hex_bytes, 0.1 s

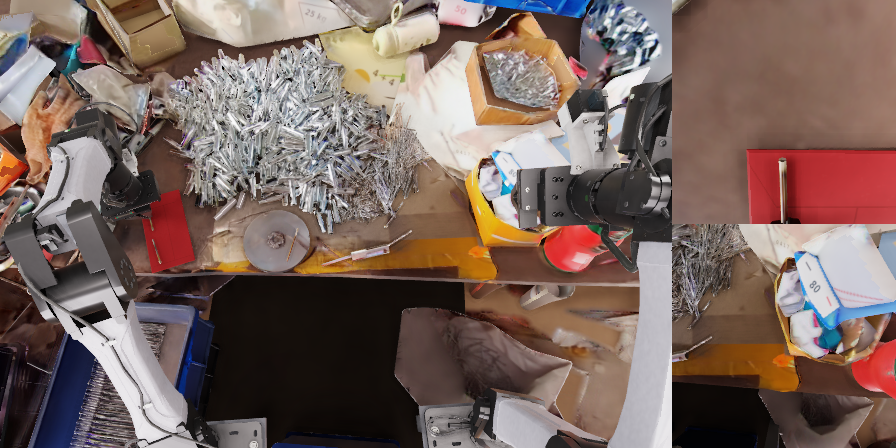R 278 525 263, -1 88 48, 100 -2 5, 92. L -377 827 373, 1 100 1, 93 -1 37, 3. Camera 841, 0 92 39, 100 0 0

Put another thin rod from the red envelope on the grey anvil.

8008008008008008000007D885C7367FF7EF86DFFF
